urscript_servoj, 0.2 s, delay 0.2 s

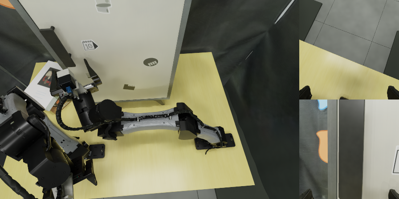R joints 88 134 129 52 60 -43, 167 226 461, 88 31 36, 33 -94 2, 93. L joints -135 57 85 -86 13 20, -162 223 308, -52 -20 -83, -36 93 0, 93. Camera -160 9 854, 45 -3 -89, -8 -100 -1
servoj([1.5373, 2.3394, 2.2497, 0.8991, 1.0520, -0.7573]) # right
rq_move(2) # right
servoj([-2.3579, 1.0012, 1.4872, -1.5022, 0.2263, 0.3404]) # left
rq_move(2) # left

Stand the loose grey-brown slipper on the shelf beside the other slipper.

servoj([1.5720, 2.3112, 2.1927, 0.9854, 1.0956, -0.8250]) # right
rq_move(0) # right
rq_move(0) # left
